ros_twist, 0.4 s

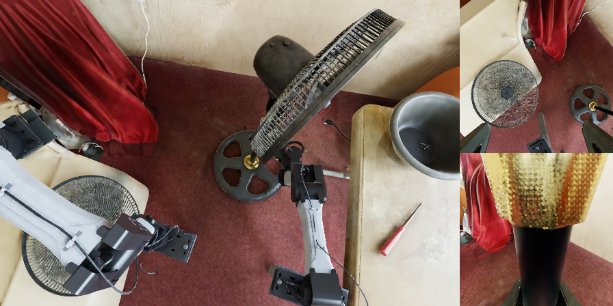R 514 36 -209, 51 86 -7, 86 -52 -3, 33. L 98 490 311, 24 44 -87, 87 -49 0, 92. Camera 52 23 799, 32 11 -94, 32 -95 0

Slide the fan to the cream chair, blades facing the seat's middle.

right_twist: {linear: {x: -0.031, y: 0.082, z: -0.010}, angular: {x: 0.05, y: 0.04, z: -0.57}}
right_gripper: {position: 0.000}
left_twist: {linear: {x: 0.000, y: 0.000, z: 0.000}, angular: {x: 0.00, y: 0.00, z: 0.00}}
left_gripper: {position: 0.092}
